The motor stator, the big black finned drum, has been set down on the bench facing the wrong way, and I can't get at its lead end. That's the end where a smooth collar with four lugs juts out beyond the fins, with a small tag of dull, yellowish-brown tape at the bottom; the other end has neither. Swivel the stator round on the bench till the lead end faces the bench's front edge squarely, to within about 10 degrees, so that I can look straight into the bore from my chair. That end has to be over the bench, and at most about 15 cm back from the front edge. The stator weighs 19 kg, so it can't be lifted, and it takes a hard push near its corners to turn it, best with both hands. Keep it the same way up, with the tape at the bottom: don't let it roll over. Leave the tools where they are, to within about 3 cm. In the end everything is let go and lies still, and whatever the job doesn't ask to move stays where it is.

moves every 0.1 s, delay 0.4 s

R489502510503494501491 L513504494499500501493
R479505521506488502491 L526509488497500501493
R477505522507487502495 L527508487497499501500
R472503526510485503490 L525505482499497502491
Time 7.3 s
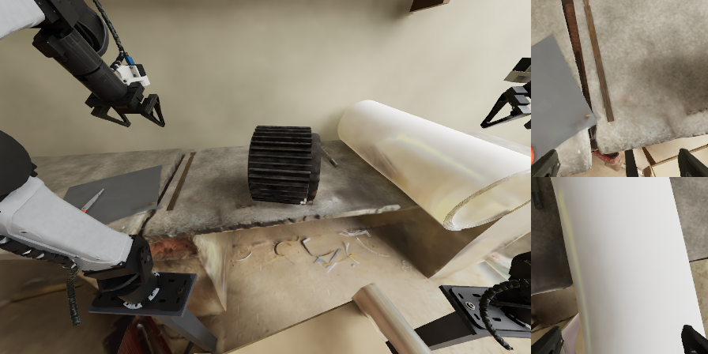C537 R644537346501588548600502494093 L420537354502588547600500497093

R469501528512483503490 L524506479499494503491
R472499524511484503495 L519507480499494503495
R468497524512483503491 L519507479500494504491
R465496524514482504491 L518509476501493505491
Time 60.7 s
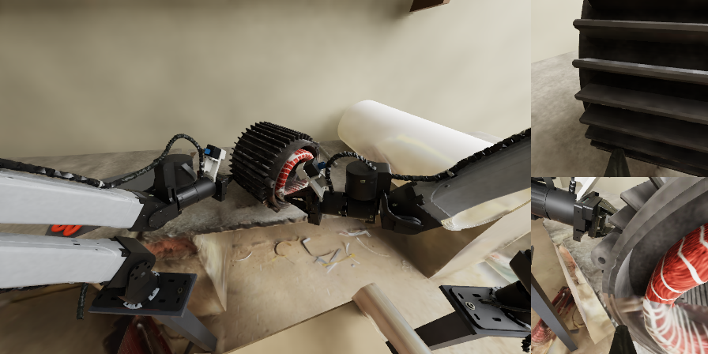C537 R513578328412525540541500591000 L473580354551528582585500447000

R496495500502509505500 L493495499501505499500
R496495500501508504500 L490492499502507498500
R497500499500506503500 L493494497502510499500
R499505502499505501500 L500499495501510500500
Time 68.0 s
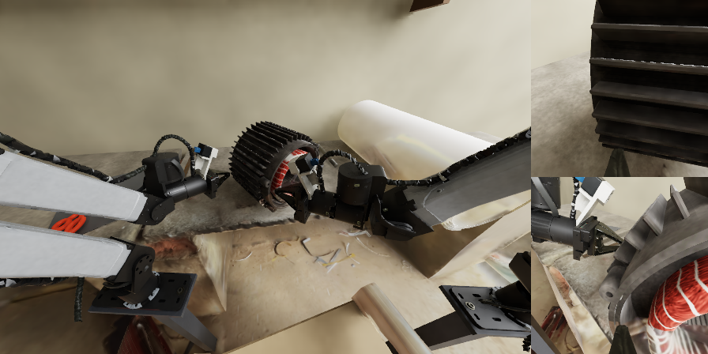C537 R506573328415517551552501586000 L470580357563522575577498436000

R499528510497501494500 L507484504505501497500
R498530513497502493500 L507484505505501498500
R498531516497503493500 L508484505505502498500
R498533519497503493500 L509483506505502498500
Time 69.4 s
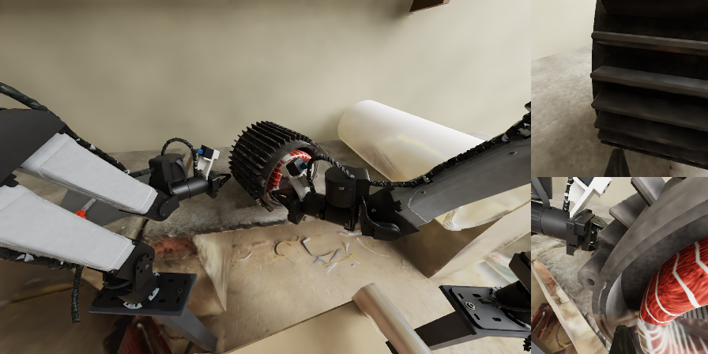C537 R505576331420521556557499582000 L470583359565523572575494434000

R501509499
R501509499 L501498500
R502509500 L501498500
R502509500
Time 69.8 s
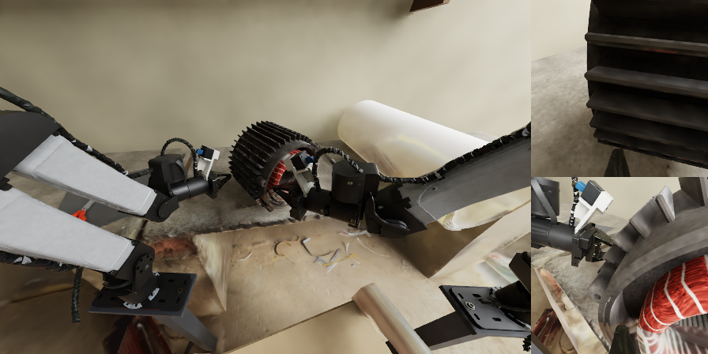C537 R505572330418518555556500583000 L470583359565524572575494434000

R502508500
R501507500
R500505500
R500504500
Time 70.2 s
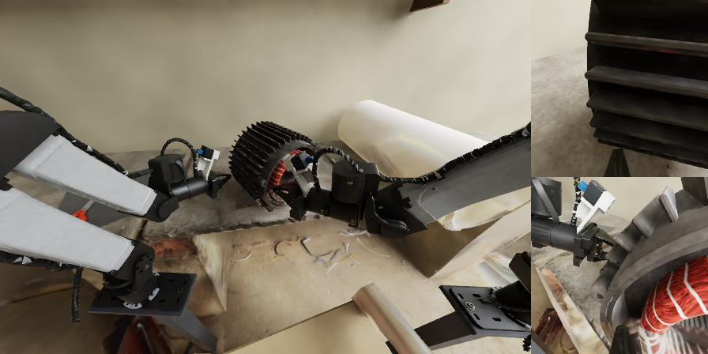C537 R505572330418518554555501584000 L470583359565524572575494434000

R500504501
R500504500
R500503501
hold
hold
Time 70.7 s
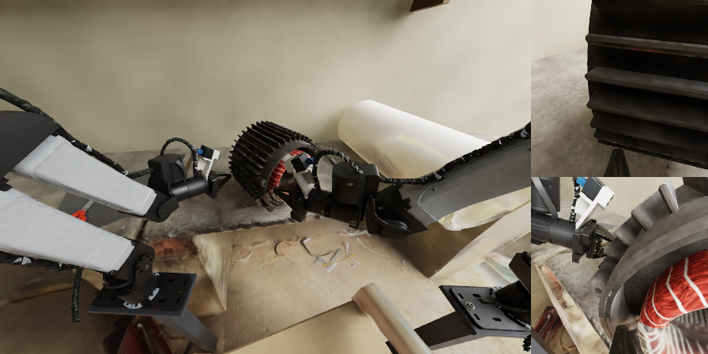C537 R506573330418519554555500584000 L470583359565524572575494434000

hold
hold
R498508493 L499493499503500499500
R497518487499499499500 L497487498505501499500
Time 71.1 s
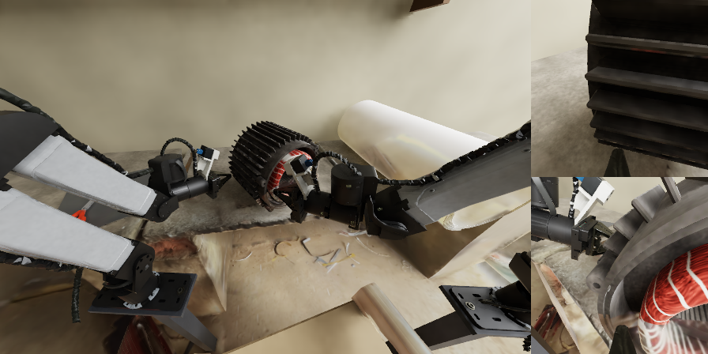C537 R506575330418520554555500583000 L470583359565524572575494434000

R497517488 L496482497507501498500
R498511490 L495482496508501498500
R498499495 L497491496505502499500
R499495497 L499498495502502500500
R499496497 L500501496
R499497497 L501502496
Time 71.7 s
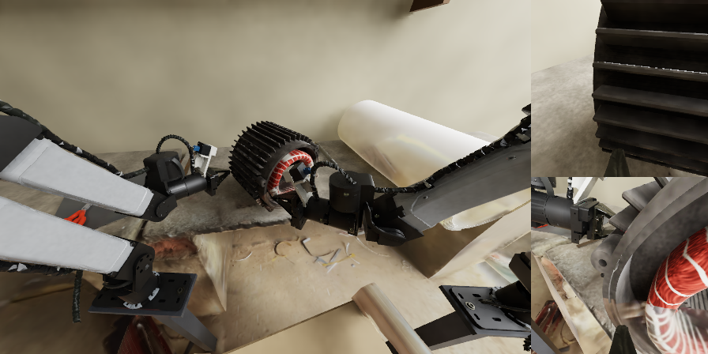C537 R506580328418522553554500584000 L469578359565518574576497435000

R499497498 L501503496
R500498499 L500504496
R500498500 L500504497
R500498500 L500503498
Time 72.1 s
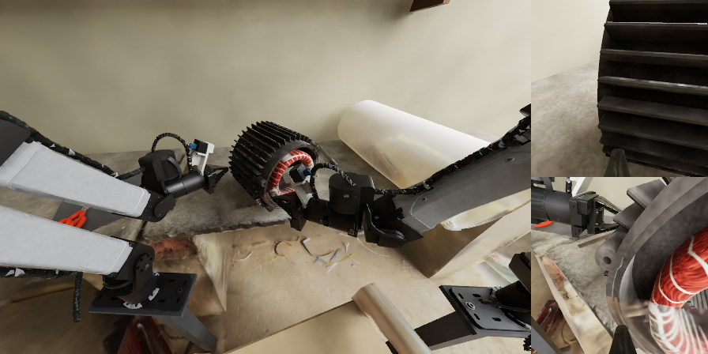C537 R505580328418521553554500584000 L468576359565515575576498435000

R500498500
R500498500
R500498500
hold
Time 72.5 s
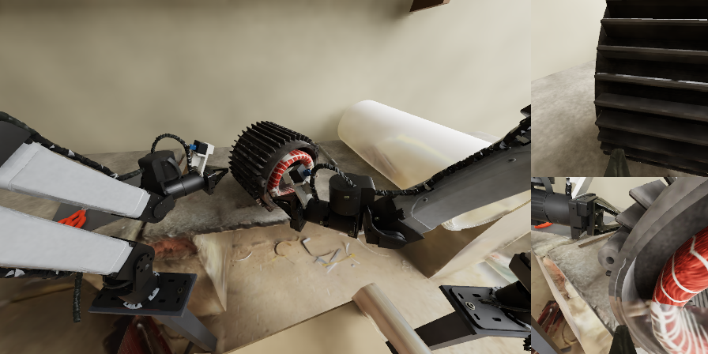C537 R505579327418521553554500584000 L469576358566516574575498434000

R500498500
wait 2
R499496503501501500500 L501501502
R497493506502503500500 L502501503501500499500
R494493510 L505500504502499498500
R490494514 L507498506503499497500
R490497513 L506495506504498497500
R492505511 L506493506505498497500
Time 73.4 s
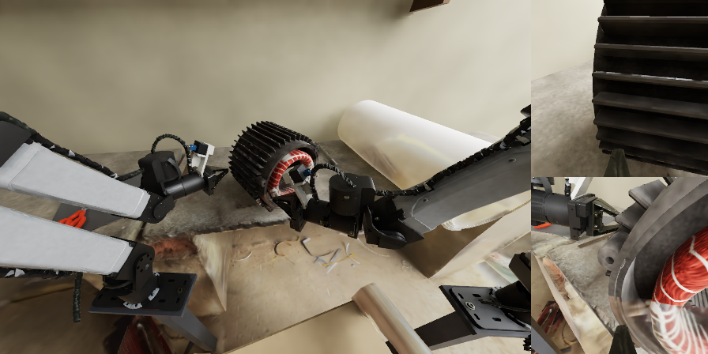C537 R505579327418521553555500584000 L469577358566516573574498433000

R496512511499501496500 L504491506504498497500
R497514512499501495500 L504491506503499497500
R498514515499501495500 L505490506503499497500
R498514516499501495500 L507488508503500497500
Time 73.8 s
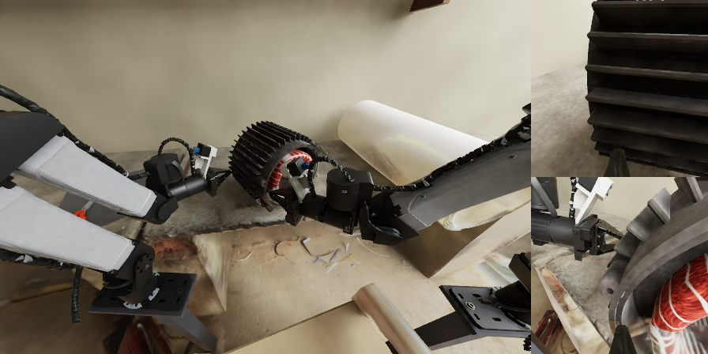C537 R503575329418517555556501583000 L470579359567515573574498433000

R498515516499502495500 L508487509503500498500
R497516515499501495500 L510485510503500498500
R481519533499513495500 L521482522503508498500
R467522553500525494500 L533479534504516498500
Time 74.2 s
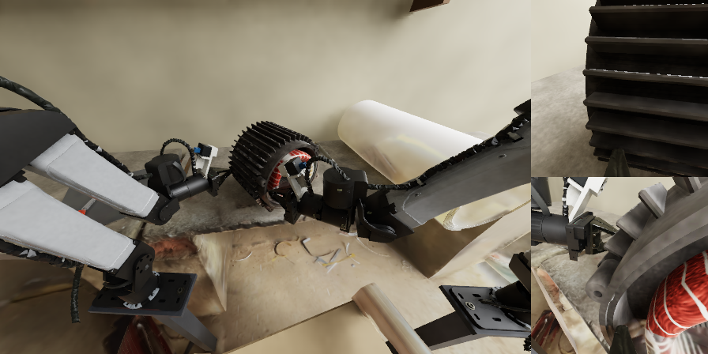C537 R503576332419518556557501582000 L471578359567513573574499433000

R473520546499523494500 L532478534504515498500
R500500500500500500500 L500500500500500500500
R500500500500500500500 L500500500500500500500
R507499499499496501500 L502497491
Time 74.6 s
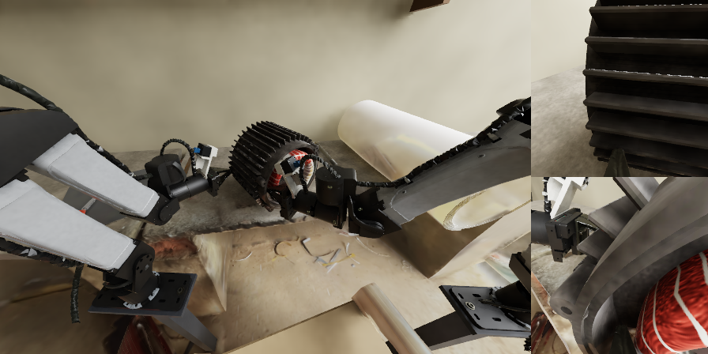C537 R501579335422519559560500580000 L470579360567514573574498432000

R502491500500496503500 L504492498503501499500
R500489501500497503500 L502494500
R500488501501498502500 L502495500
R500489501 L502495500
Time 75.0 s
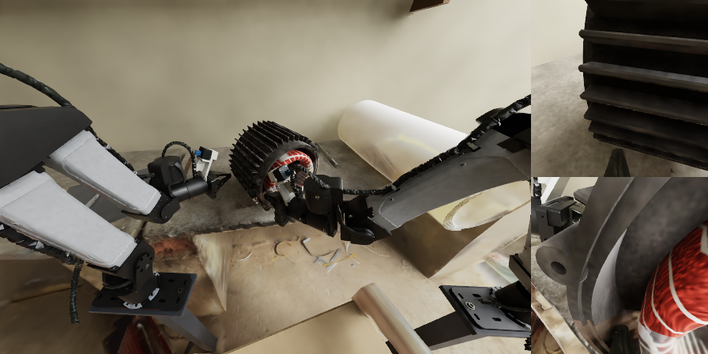C537 R500584336427524564565497576000 L470583360568518571573495432000

R500489501 L502495500
R501491501 L502496500
R501496502 L501497501
R501500501 L500498501
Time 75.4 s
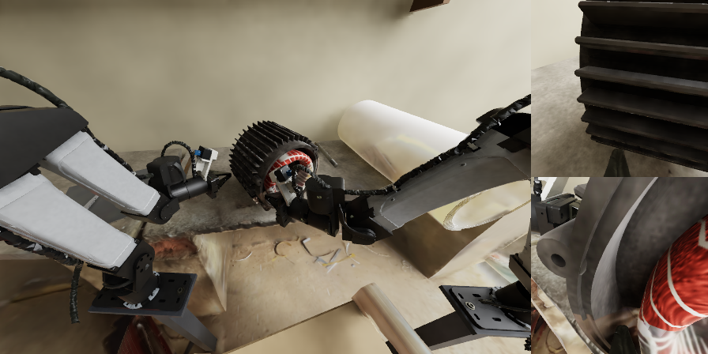C537 R500584335426524563564498577000 L470582359568518571573495432000

R500502500
R500502500
R500502500
R506502490 L498494503503499499500
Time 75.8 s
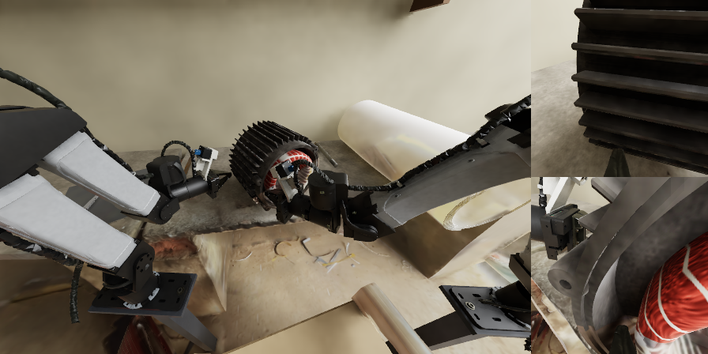C537 R500581336424522562563499577000 L470581359569517571572496431000

R513502480 L496488504505499498500
R511495479500498501500 L493483505507499497500
R502483482501497505500 L493481506507500497500
R496474489502496507500 L494485504505500497500
R496474491502495507500 L498489502504501498500
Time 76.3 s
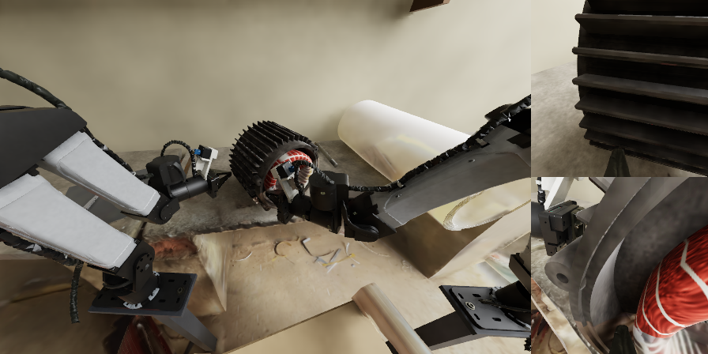C537 R501583335425523562563499578000 L471580359569515571572497431000

R496483491501496505500 L500492501502502499500
R497491493501497503500 L500495501
R497497495 L500496502
R498500495 L500498502
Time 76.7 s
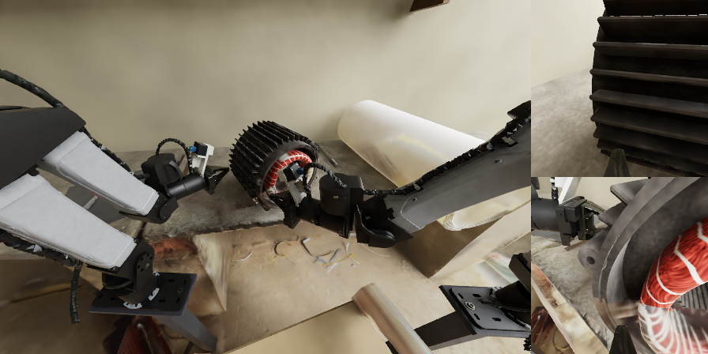C537 R503579331422521560561500579000 L469577361568510573573499432000

R498500496 L500499502
R498500496
R498499496
R498500497 L500502500
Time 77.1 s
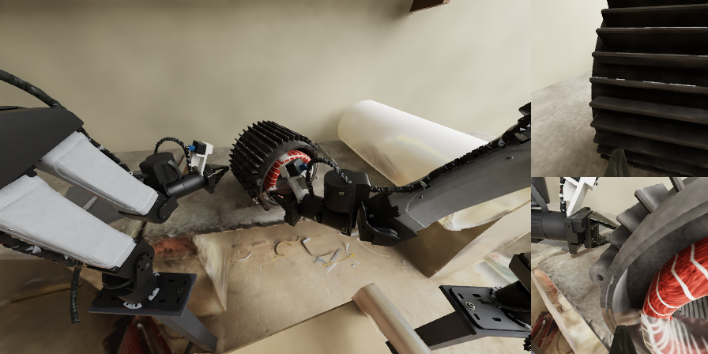C537 R503576330421518558559501580000 L469575361568508572573500431000

R499500498
hold
hold
hold
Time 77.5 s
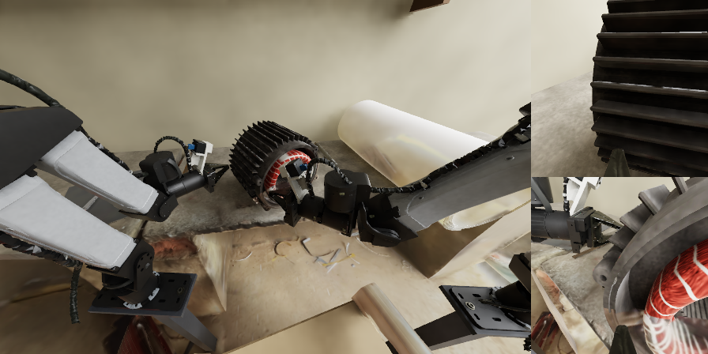C537 R503576329420517558559501581000 L469575361569508572572500431000

hold
R498506501500501498500 L500501502
R496512503499503497500 L500504504499499499500
R493512507499502497500 L502504505
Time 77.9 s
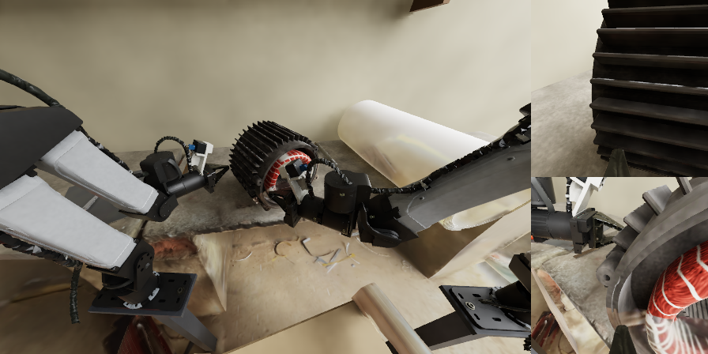C537 R503576329420517557558501581000 L469575361569509572572500431000

R491511513499502497500 L505503506
R491511515499502497500 L506499505
R492512513499502497500 L506498506
R496515514499502496500 L506498504
R498518515499503495500 L505498504502499500500
R499519518498504495500 L506496504502500500500
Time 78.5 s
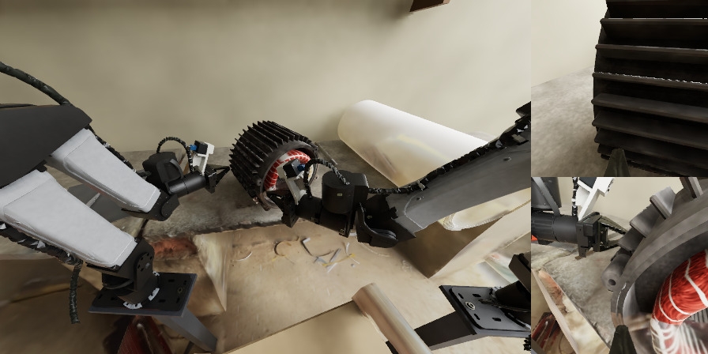C537 R501575329420517557558501581000 L469577362569510572572497431000

R500520521498504495500 L508495505
R500520522498504495500 L510494506503501500500
R500520521498504494500 L512492507503502500500
R485523540498516494500 L526489518504510500500
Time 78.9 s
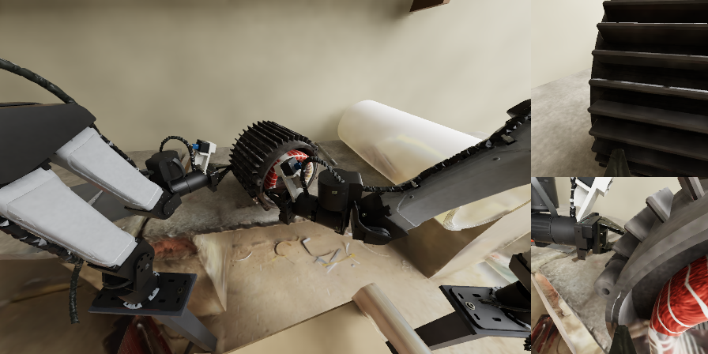C537 R500576331420517558559501581000 L470576363569510571572498431000

R470525559499527494500 L540487529504518500500
R476525551499524494500 L540485529504517500500
R500500500500500500500 L500500500500500500500
R500500500500500500500 L500500500500500500500
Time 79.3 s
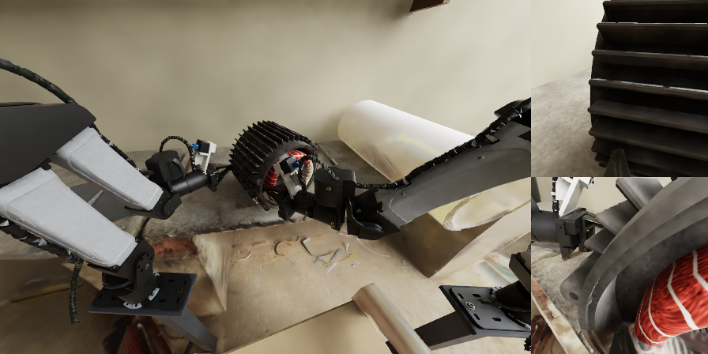C537 R500577336423518561562500578000 L470576363570510571572498430000

R498497501 L501502491
R503507499 L501504492
R503506502 L500508495
R501503502 L500508496
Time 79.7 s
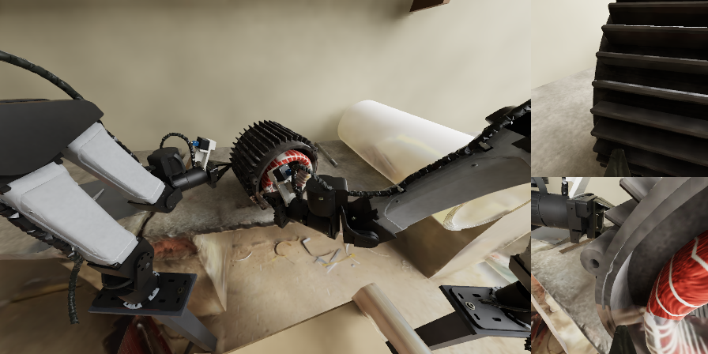C537 R498580333425520563564498577000 L470576366571510569570497429000

R501503502 L500508496
R501503502 L500507496
R501503502 L500506496
R501503502 L500503498
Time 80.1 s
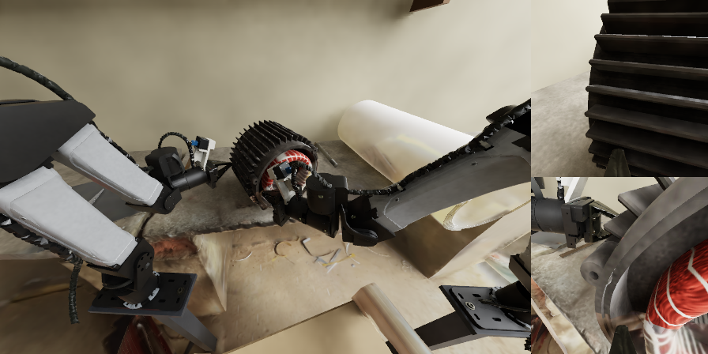C537 R498579333425519563564498577000 L470575364572509569570498428000

R501503502
R501503501
R501503501
R504502493 L494503500
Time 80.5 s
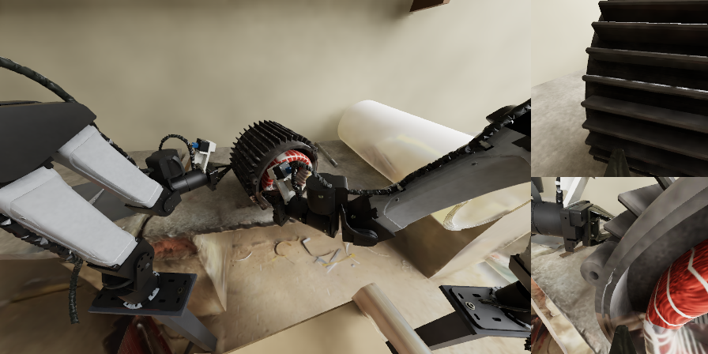C537 R498579333425519563564498577000 L470576363571511570570496429000

R507501485499499500500 L488507499501500501500
R507500487 L490508499
R503492490 L494505499
R500484497501501505500 L500501498501503501500
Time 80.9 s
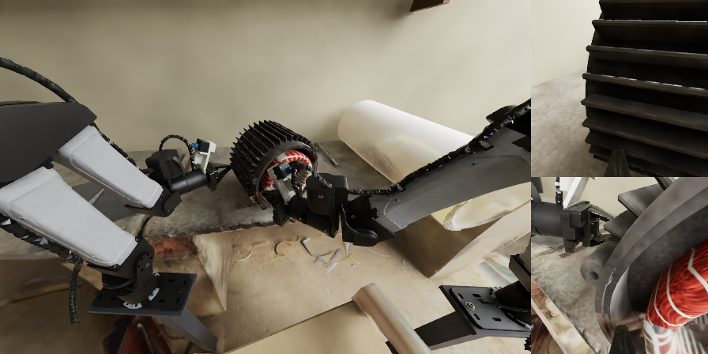C537 R498580333425520563564498577000 L470576363571510570571497429000

R500484500501501505500
R500485500501501505500
R500486500501501504500
R501487500501501504500
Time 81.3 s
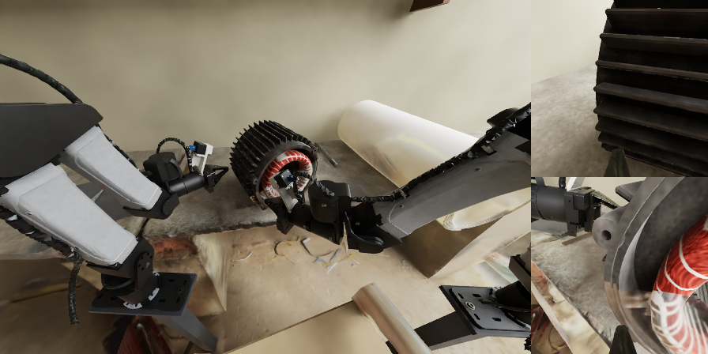C537 R500584330425523562563497578000 L467578363569511571572496430000

R500491499
R500497499
R500502499
R500503500
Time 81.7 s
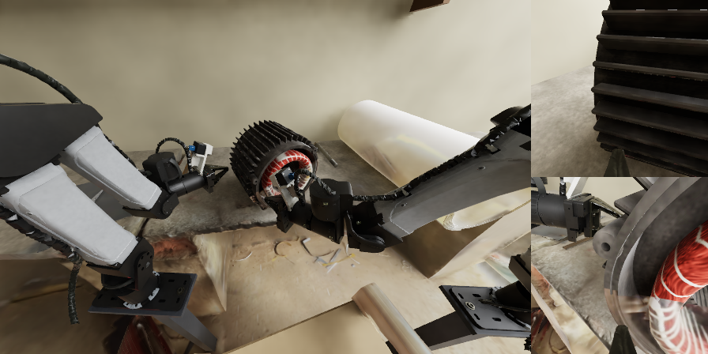C537 R500581330425521562563497578000 L467578363570511570571497429000

R500503500
R500503500
R500503500
R500503500
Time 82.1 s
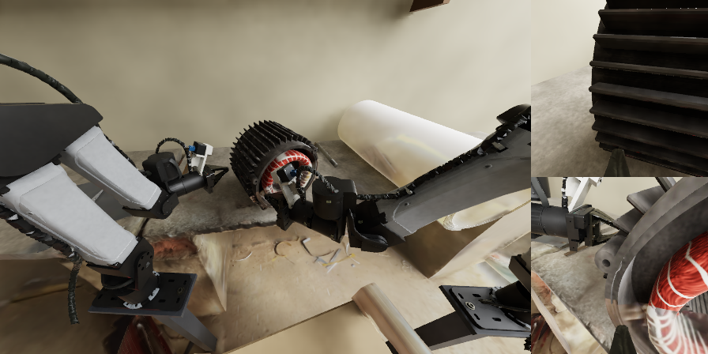C537 R500579330424519563564499577000 L468578363571511569570498429000

R500503500
R500503500
R500503500
R498501501 L501496505
R496500502499500500500 L503492509502500499500
R493500507 L505493510
R491500512 L507496508
R490500513 L508497505
R491504511 L508495504
R494512512499499497500 L507493504
R496516512499500496500 L506493504502500499500
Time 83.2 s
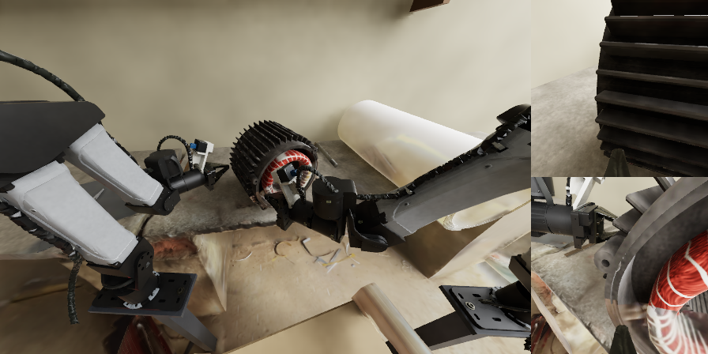C537 R499578330424518563564499577000 L468578365571510569570498429000

R497517516498501496500 L507492504
R498516519499502496500 L510490505503501499500
R498515520499502496500 L512489506503502499500
R498515519498502496500 L514488506503503499500
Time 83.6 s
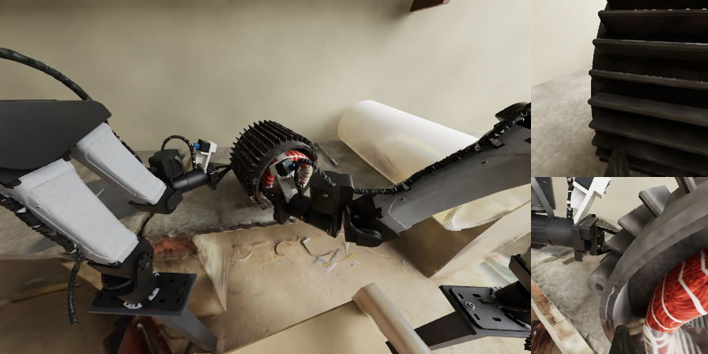C537 R498577333425517564565500576000 L470578366572511569569498428000

R484518539499513495500 L531487515503512499500
R472521562499525495500 L547485524503520499500
R479521557499524495500 L546485525503519499500
R500500500500500500500 L500500500500500500500
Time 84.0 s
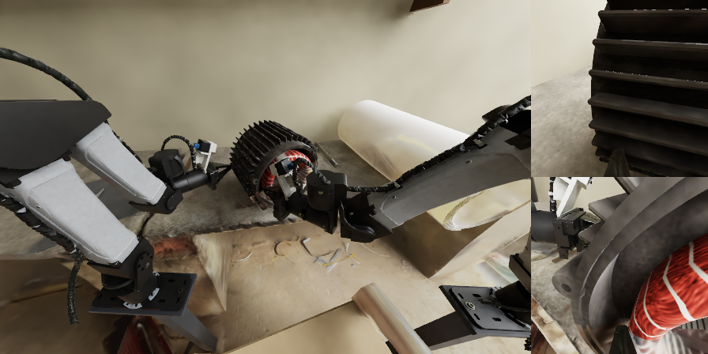C537 R499579337427518566567500575000 L470578366572511569569498428000

R500500500500500500500 L500500500500500500500
R507499498499495501500 L502501495
R501490499500495503500 L502500496
R497487500500496503500 L504500496
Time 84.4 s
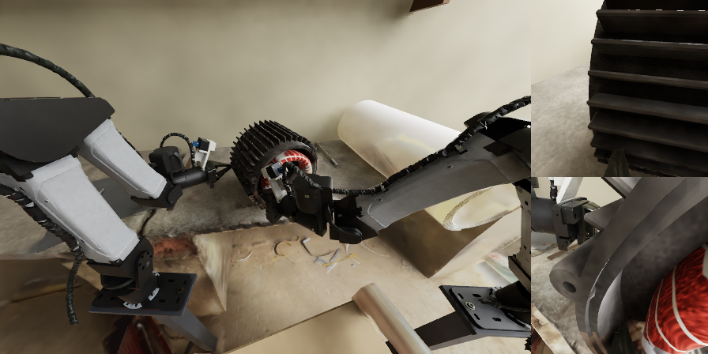C537 R494582338431520570571498571000 L470578367577511562563496423000

R497488501501497503500 L504500495
R498488501501497503500 L504500495
R498488501501497503500 L504500495
R499490501 L503500496
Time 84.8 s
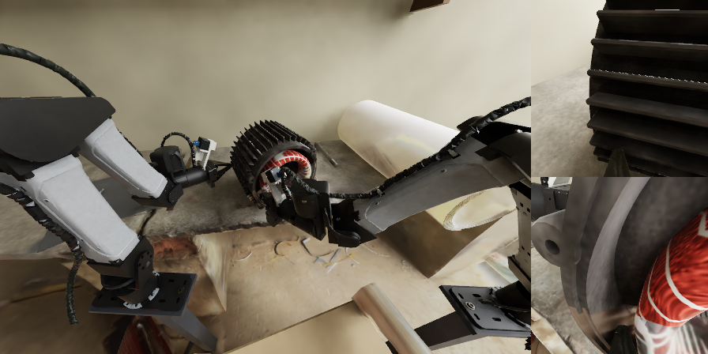C537 R496585338432523570571497570000 L470578368576511564564497423000

R499493501 L502500496
R500498501 L502500497
L502500497
R501502501 L501500498
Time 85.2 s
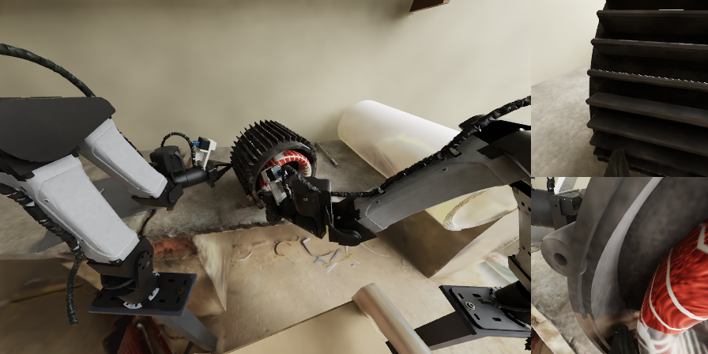C537 R495584337430521568569499572000 L470578368576511564564497423000

R501502501 L501500498
R506502490 L496497496501499499500
R511502479 L491494494503497499500
R508494477501500501500 L491494496503496499500
